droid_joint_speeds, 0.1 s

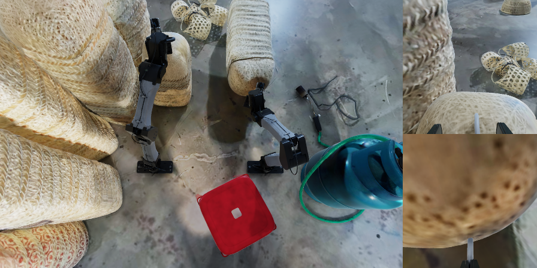R joints 19 78 44 -7 20 26, 376 -238 137, 78 -9 -62, -21 -97 -13, 3. L joints -17 105 136 -49 -25 -7, 482 235 479, 95 15 -29, 15 -99 -2, 45. Camera -218 49 1237, 32 0 -95, 0 -100 0

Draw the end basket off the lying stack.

[0.00, 0.00, 0.00, 0.00, 0.00, 0.00, 1.00, -0.03, 0.01, 0.16, -0.10, -0.03, -0.01, 0.50]
